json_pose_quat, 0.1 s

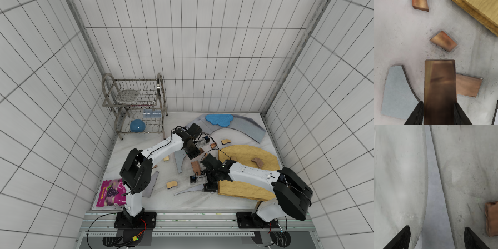R 160 -40 41, -4 41 -91, 99 12 1, 59. L 318 2 105, 16 -30 -94, -89 -46 0, 36. Camera -115 49 892, 64 0 -77, 0 -100 0
{"right": {"position": [0.160, -0.040, 0.041], "rotation": [0.154, -0.649, -0.731, -0.142], "gripper": 0.059}, "left": {"position": [0.318, 0.002, 0.105], "rotation": [0.089, 0.841, -0.512, 0.149], "gripper": 0.036}}

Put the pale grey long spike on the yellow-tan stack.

{"right": {"position": [0.160, -0.039, 0.030], "rotation": [0.154, -0.649, -0.731, -0.140]}, "left": {"rotation": [0.089, 0.842, -0.512, 0.149], "gripper": 0.000}}
